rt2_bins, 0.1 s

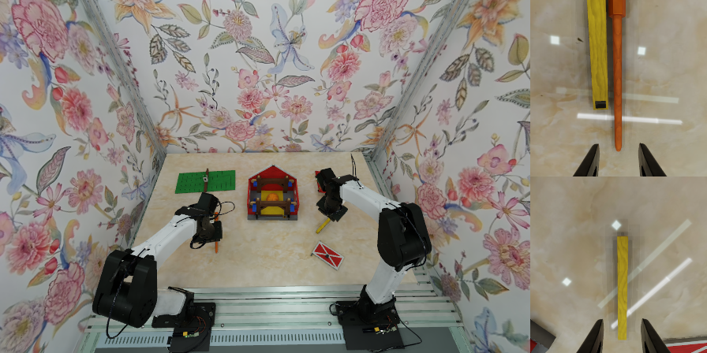R 338 -230 72, 13 -12 -98, -73 -69 -1, 30. L 250 236 63, 21 -6 -98, 12 -99 8, 30. Camera -130 47 872, 65 -2 -76, -1 -100 1

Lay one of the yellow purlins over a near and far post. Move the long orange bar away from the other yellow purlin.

0 128 128 123 128 128 128 168 128 128 123 128 128 128 169
